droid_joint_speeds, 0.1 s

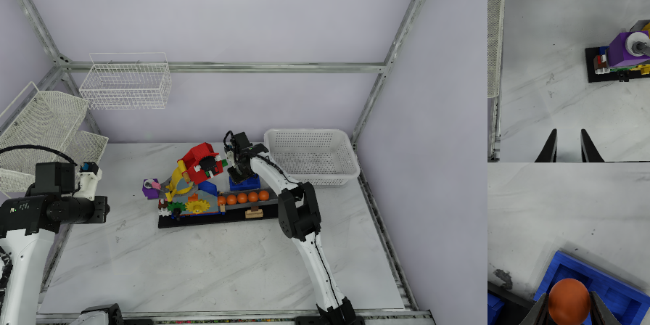R joints 26 145 132 -54 -3 -6, 520 -39 47, 32 22 -92, 54 -84 -1, 39. L joints 7 63 79 -75 4 5, 249 324 267, 52 -1 -85, 0 -100 1, 21. Camera -120 -41 891, 65 -2 -76, -2 -100 1

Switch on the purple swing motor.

[0.00, 0.00, 0.02, -0.02, 0.00, 0.00, 0.62, 0.00, 0.00, 0.00, 0.00, 0.00, 0.00, 0.78]
